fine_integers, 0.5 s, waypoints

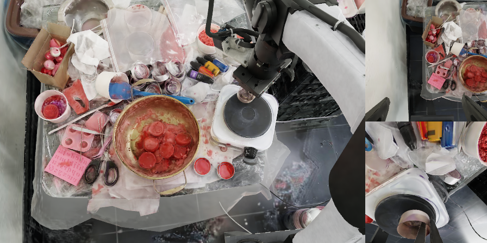R 352 -197 87, -3 -4 -100, 65 -76 1, 4. L 277 273 317, 47 -2 -88, -1 -100 2, 92. Camera 106 6 678, 29 -8 -95, -9 -99 5
35168,-19710,8698,29183,10883,-604,412,27672,27326,31653,30271,-13,7567,9180

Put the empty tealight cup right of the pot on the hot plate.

34388,-19656,7288,29368,10737,-953,0,27682,27325,31679,30265,-15,7586,9180
